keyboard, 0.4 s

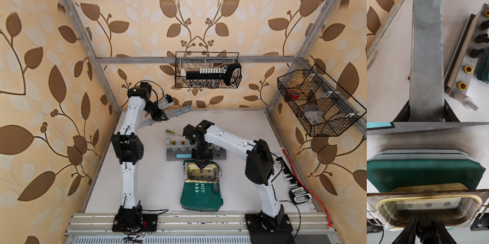R 82 759 380, 2 98 -19, 100 -3 -6, 26. L -115 657 626, 52 82 22, 42 -3 -91, 38. Camera 879, -1 75 67, 100 1 0

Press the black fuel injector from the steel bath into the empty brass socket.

R> a21 r20 w26 i16 e1 l2 x26 L> x38
